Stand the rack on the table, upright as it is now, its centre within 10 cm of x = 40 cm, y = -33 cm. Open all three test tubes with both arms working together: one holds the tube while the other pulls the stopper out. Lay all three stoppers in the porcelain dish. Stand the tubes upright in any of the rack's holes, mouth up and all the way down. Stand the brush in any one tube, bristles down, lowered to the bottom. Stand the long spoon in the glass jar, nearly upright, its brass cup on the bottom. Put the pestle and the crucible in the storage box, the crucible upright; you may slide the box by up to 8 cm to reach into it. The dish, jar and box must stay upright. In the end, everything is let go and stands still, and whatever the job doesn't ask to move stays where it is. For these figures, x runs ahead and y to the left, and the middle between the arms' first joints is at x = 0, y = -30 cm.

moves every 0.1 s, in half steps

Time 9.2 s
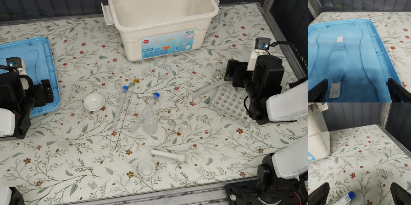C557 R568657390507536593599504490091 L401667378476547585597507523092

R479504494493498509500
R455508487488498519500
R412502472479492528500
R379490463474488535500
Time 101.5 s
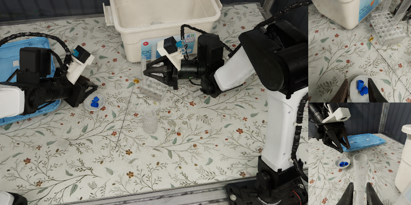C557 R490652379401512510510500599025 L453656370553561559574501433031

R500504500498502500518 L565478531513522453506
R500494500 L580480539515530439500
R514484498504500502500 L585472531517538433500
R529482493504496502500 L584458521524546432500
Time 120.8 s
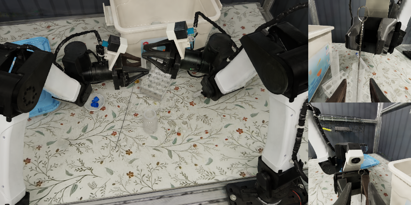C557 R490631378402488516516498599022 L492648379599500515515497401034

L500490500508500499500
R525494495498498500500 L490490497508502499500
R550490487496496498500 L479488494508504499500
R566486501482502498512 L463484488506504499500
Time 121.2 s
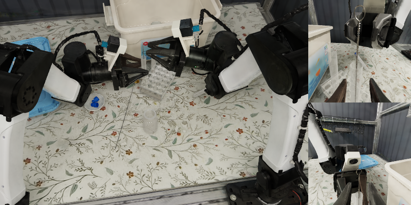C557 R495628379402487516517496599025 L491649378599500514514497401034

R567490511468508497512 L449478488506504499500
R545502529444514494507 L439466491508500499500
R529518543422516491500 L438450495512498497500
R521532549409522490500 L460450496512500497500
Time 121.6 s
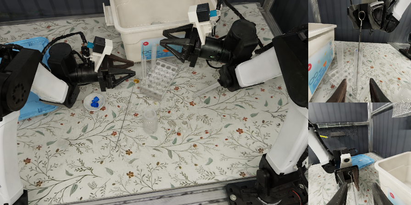C557 R503622383403491524523513597034 L481648378599500515515496401034

R520540555403526489500 L480462496510502497500
R527550549401532487500 L497474494508502499500
R532556542401534487500 L501480494506502499500
R539564528401538485500 L500480496506502499500
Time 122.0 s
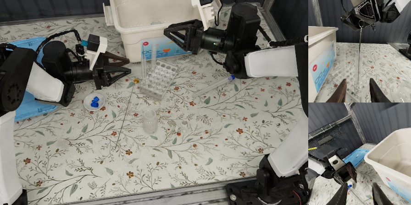C557 R506623390408507538537547580034 L479646378599500515515498401034

R542568517403538483500 L500480498506502499500
R546570503405540482500 L500480498506500499500
R551572494407540482500 L500484500
R556576482410542480500 L500490500
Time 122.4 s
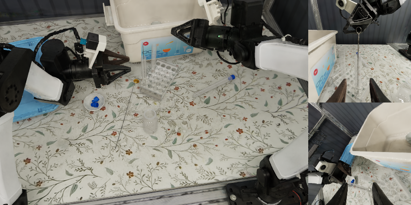C557 R513627391417530547553570548034 L479644377599499515515500401034

R559576472412542478500
R564576463412542474500
R567574457414544473500
R572574450417544471500
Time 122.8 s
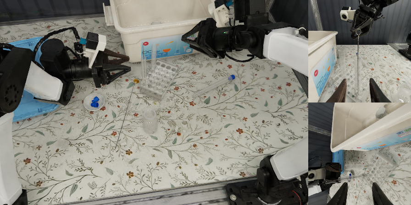C557 R521634388431556546566575508034 L479643377599499515515501401034

R577576444417544469500
R579574440419544467500
R581572440419544465500
R581578444417546465500
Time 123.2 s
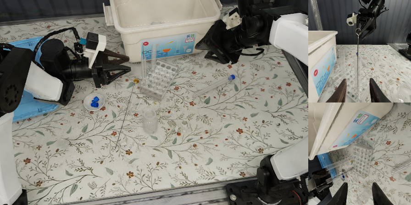C557 R532638384449577538572562470034 L479643377599499515515501401034

R580586448415546465500
R579594456413546464500
R576592464415548467500
R573596478416550473500
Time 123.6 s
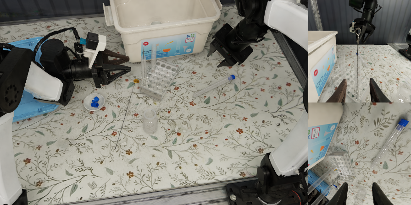C557 R542648384468593519568536436034 L479643377599499515515501401034

R570600486418552477500
R561598491427546484500
R551594492435540489500
R532566479453526493500
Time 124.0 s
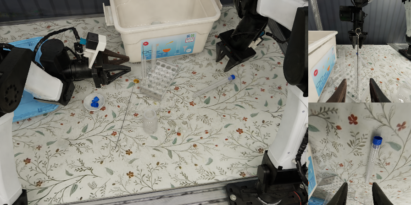C557 R551661390475597500552513415034 L479643377599499515515501401034

R516540468464514496500
R507522458472506497500
R502516460476502497500
R502518462478500498500
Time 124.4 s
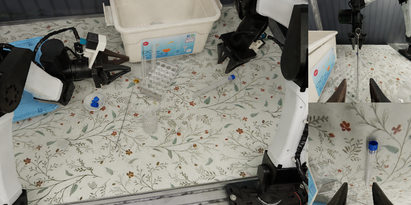C557 R552662389476597497548509413034 L479643377599499515515501401034

R502518464478500498500
R502518466480500498500
R501516474484500498500
R502510482490498497500
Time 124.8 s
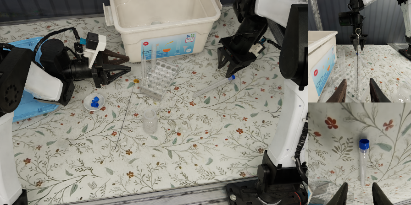C557 R553664386476597490548502412034 L479643377599499515515501401034

R501504490
R500502496
hold
hold
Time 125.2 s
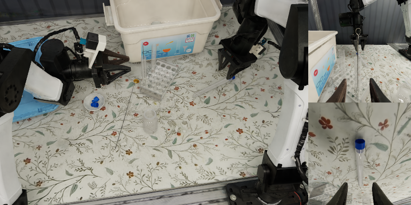C557 R553665385477597488548500412034 L479643377599499515515501401034

hold
R498514500503502492500
R496526500508506485500
R487548494510504483500
R475560491512500485500
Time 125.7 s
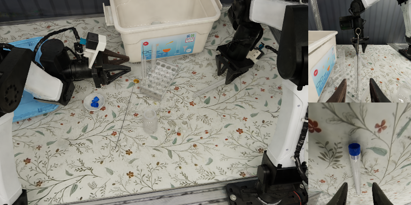C557 R552671382483598487547496412034 L479643377599499515515501401034

R479550504513500491500
R488536517515502496500
R498522522514504498500
R500520514510504499500
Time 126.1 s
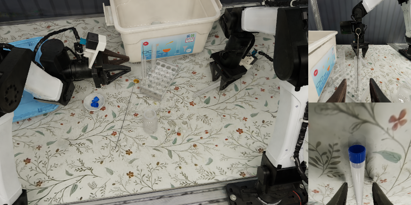C557 R550676383486599491548499412034 L479643377599499515515501401034

R499516506
R500510504
R500508504
R500508500
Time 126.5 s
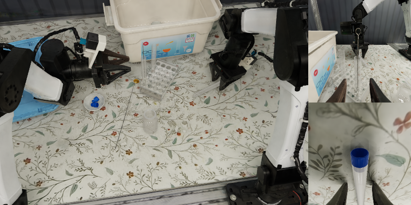C557 R550677383485599492547500412034 L479643377599499515515501401034

R500508500
R500508498
R500506500
R500506498
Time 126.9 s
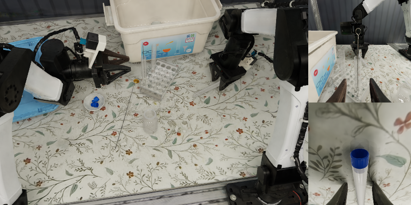C557 R550677384485599492547500412034 L479643377599499515515501401034

R500504500500500498466 L496498485486500498500
R500504498500500498466 L493494469472498497500
R500504498500500500488 L508460449453496493500
R500504496498500500488 L523416440443494488500
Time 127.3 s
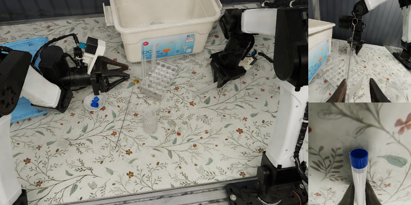C557 R550677384485599493546501411013 L479644371599501515515481403034

R500504496498498498488 L549376443438494481500
R500504496 L562366450432494478500
R501478494 L567374461422492477500
R499452492498498500490 L566384467414492478500
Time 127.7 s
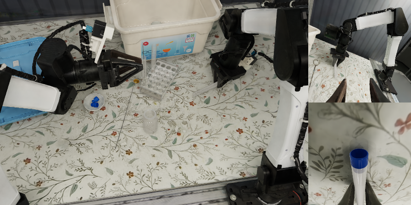C557 R550677384486599493547500411013 L490623360599496515511452413034

R489410489505488511490 L564388471412492478500
R479368492514478522490 L563388475414494478500
R465338492532466538490 L564388483416494479500
R455326487543456549490 L565386491420494477500
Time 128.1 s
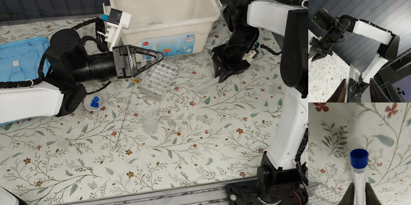C557 R548664382479598497555509417013 L502609353599494516505420440034

R445342466544450555490 L564412505432496482500
R445366450542446557490 L562438519443496488500
R440388439538444558490 L540462524462496494500
R436392439540442561490 L521480524478494496500
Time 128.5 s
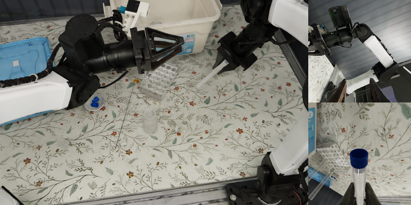C557 R541647374456590506566537435013 L511601352598494517500407463034

R434390440543442563490 L506490519490494499500
R434388440547444564490 L502484514
R435386436551446566490 L503480510
R435386434553446566490 L503476508505498494500
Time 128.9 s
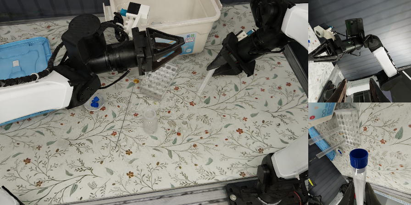C557 R533637364433574506566563460013 L511602354598496519502405468034

R439384435555448568490 L503476508507498495500
R441380435557450569490 L502480504507500495500
R447378434559454569490 L500486502504500496500
R451374432561458569490 L500490500
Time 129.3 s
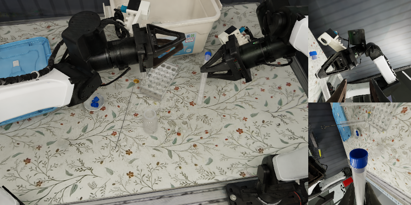C557 R526626354415553503552584489013 L512600355598494519501405467034

R457370429565460569490 L500492500
R463368430567462570490 L500494500
R471378434561466563490
R478388439556472554490
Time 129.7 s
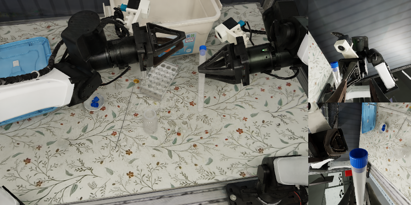C557 R522614346405530500530594517013 L512599355598493519500406466034

R484412458542480541490
R489432471529486531490
R492446483521488524490
R495456487516492520490
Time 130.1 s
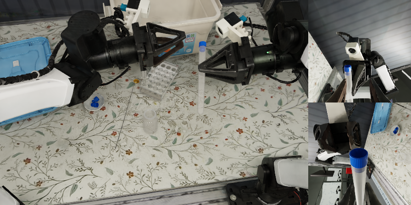C557 R521609343403522498521594527013 L512599355598493519500406466034

R495458487514492518490
R495460487512492517490
R497462490510494515490
R497468490509496511490
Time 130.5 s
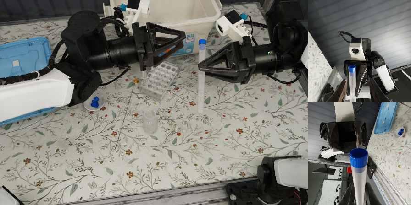C557 R520607342402518496516594531013 L512599355598493519500406466034

R499474494507498507490
R498482496506498505490
R500490500
hold
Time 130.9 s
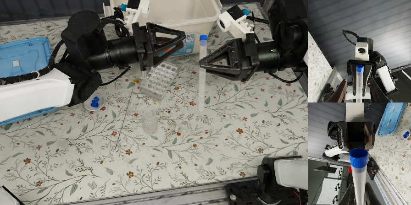C557 R520603341401514496512593535013 L512599355598493519500406466034

R500504502
R500506504
R500506504
R500506504
R500504502
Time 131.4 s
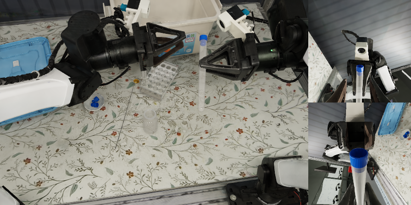C557 R520603341401514496512593534013 L512599355598493519500406466034

hold
hold
hold
L520496504502500500500
L541494509502502502500
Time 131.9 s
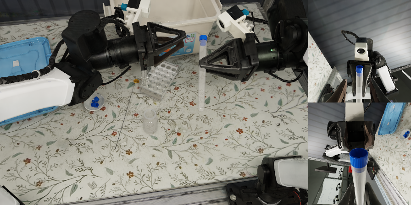C557 R520603341401514496512593534013 L513599355598493519500406466034

L555492508
L557498508
L542504507500498504500
L529508507
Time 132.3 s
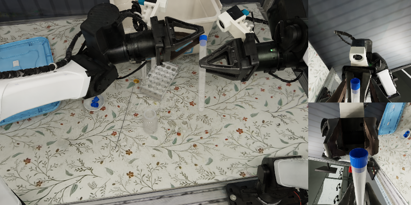C557 R520603341401514496512594533013 L521597356598492516498406465034

L515510506
L508508505
L504506502
L504506502
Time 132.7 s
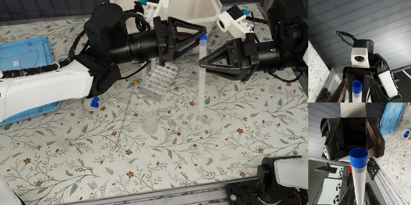C557 R520603341401514496512593533013 L522597356598493517499406465034

L504504502
L504504502
L504504500502500502475
L502504500500500502475
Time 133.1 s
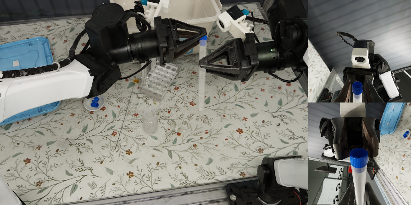C557 R520604341401515496512593534013 L523598357598494518500406465018

L502504500500500500488
L502500498500502500495
L500500498500502500495
L500500498500502500495
L503496510500502500504
L504490523500502500490
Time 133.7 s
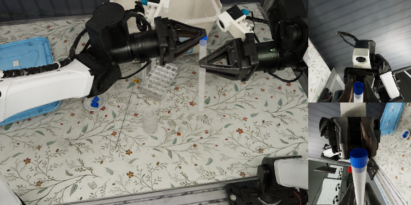C557 R520604342401515496513593534013 L523598357598494517500406465015

L504484541
R498500496 L502478555500500500504
R497500492 L501472568
R494500485492496501490 L500466576500490496500
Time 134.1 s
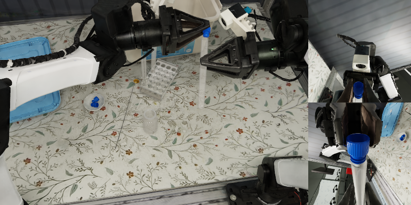C557 R520604342401516497514592536013 L525595363599494512499407464015

R496500485492496501490 L496468574500490496500
L493482566496492500490
L491494547494494501490
R502498502 L491504527492498503504
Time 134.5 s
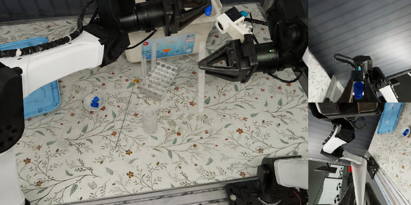C557 R520604341401516495513594532013 L526591372598492516499407462014

R502498502 L491508511492498503500
R502496502 L491506507494500501500
L491504507
L491502507
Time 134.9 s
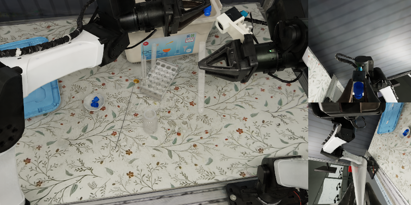C557 R520604341401516495513594532013 L526591372598493517500407464015

L491502507
L493502505
hold
hold
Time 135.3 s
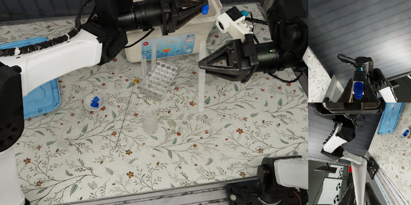C557 R520604341401515495513594533013 L524591373598493517500406465015

hold
L500502498500500500490
L500502498500500500504
L490514497511498509500
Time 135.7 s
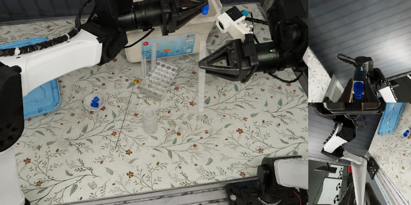C557 R520604341401515495513594533013 L525591373598494517500406465014

L479526494520498518500
R496512518516500500490 L441556484532496536500
R494524536530498497490 L407578472539494551500
R487546563551498496490 L382590457546496557500
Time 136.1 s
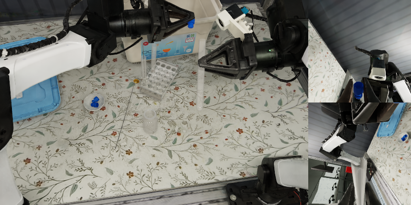C557 R520605343401515496512590541013 L516602373598509520517412456015

R483566585565498495490 L377588448552502560490
R477580600575498492490 L381604447554508562504
R472580608582500489490 L387624451551512566500
R466572609588502488490 L388640462549516570500
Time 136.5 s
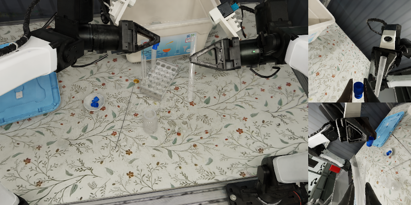C557 R517615356401516499511573567013 L497615369592532525540434437014

R462568608592506488490 L389644470546516571500
R460562610594508488490 L386640479546518571500
R458558612596512490490 L385638483544520573500
R459552602591514492490 L380632489540526575500
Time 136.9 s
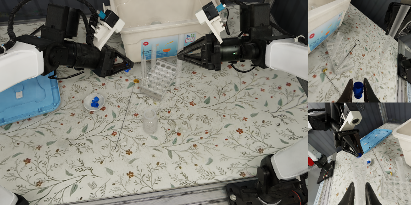C557 R511626370402518505512541590013 L479635369579555529553464423014

R462546588585514493490 L380632493534528576500
R468532571573514494490 L376638490524532579500
R476524558561514495490 L373648484515534580490
R483522540543512497490 L386632475503532569504
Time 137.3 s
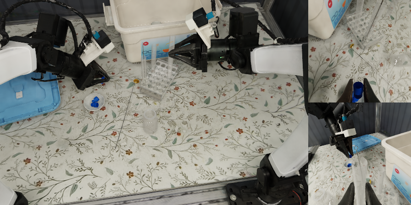C557 R507632378402517513515511598013 L461653371559575530551494414014

R489524529528512497490 L401608471496528556500
R491526523517510496490 L437572469492520537500
R492528519512510497490 L465542470494514521500
R492540517506508497490 L485522474495510511500
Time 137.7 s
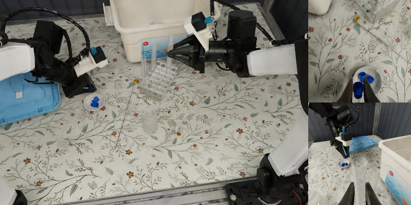C557 R507634380402515515515501599013 L452662370547584526544503410014

R494556513502508496490 L492516477493506507500
R494548513500508496490 L492514477493504505500
R495530511502510496490 L494514477491502505500
R495512511504510498490 L496512479492502503500
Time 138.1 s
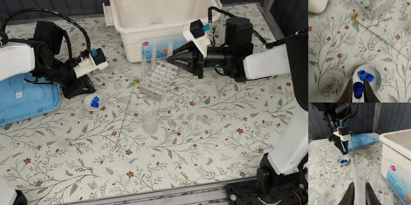C557 R507639380402516515515502599013 L451662369546585525542503409015

R495508511504508498490 L498510482494500501500
R495510511502508496490 L498508486496500502490
R495512511500508496490 L499506492
R495512510498508498490 L500498498500500500504
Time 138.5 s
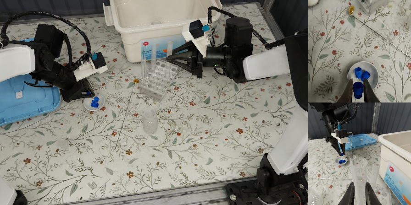C557 R506639381403516517517499599013 L450664367545587522542501409015

R497510508498506498490 L502496502
R500508504 L502496502
R500504502 L502496502502500498490
L502496502
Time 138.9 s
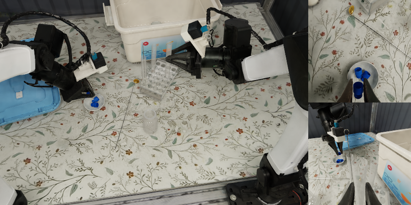C557 R506641382403517519520499598013 L450664367545587522542501409015

L502496502502500498504
L502496502
L502496502
L502496502502500498490
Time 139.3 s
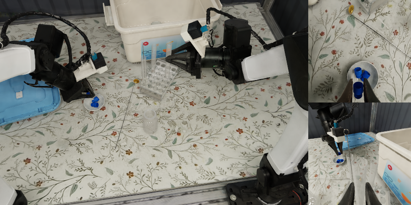C557 R506641381403517519520500598013 L450664367545587522542501409015

L502494502
L502494502502500498504
L502494502
L502496502
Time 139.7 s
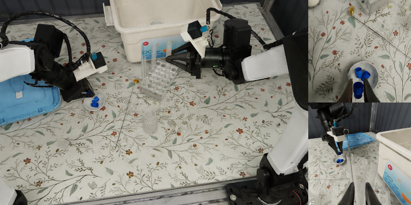C557 R506641381403517519520500598013 L450664367545586522542501409015

L502498500500500500490
hold
L502500500500500500504
R500502498 L502512498
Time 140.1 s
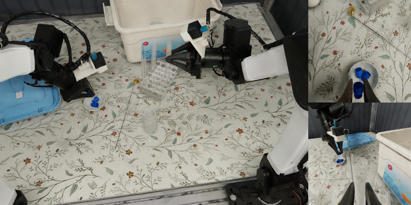C557 R506641381403517519520500598013 L451664367545586523542502409015

R498504498 L502526496502500498500
R498508498 L502536496502500498490
R498510496 L502540500
R498512498500498500490 L503530506502500498504
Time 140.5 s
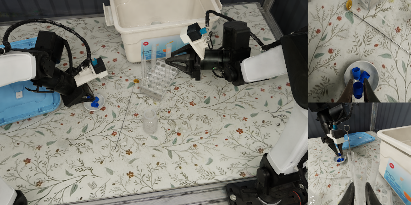C557 R506643381403517519519501598013 L450668366545586524542503409015

R498510498 L503526508
R498504500 L502524502
L502524500496500500490
L502524496494500501514
